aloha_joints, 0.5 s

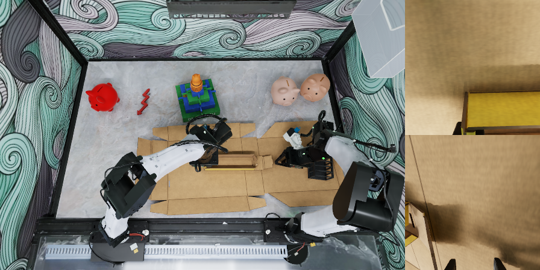R joints -15 99 51 -52 -28 -18, 247 -291 28, 0 50 -87, -2 -87 -50, 30. L joints -49 120 87 -58 0 -50, 251 1 33, -1 -1 -100, 0 -100 1, 8. Camera 39 10 893, 35 0 -94, 0 -100 0
[-0.864, 2.090, 1.525, -1.007, 0.006, -0.870, 0.09, -0.270, 1.733, 0.890, -0.900, -0.496, -0.311, 0.30]

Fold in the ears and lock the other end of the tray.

[-0.864, 2.090, 1.525, -1.007, 0.006, -0.870, 0.00, -0.224, 1.755, 0.872, -0.878, -0.616, -0.291, 0.31]
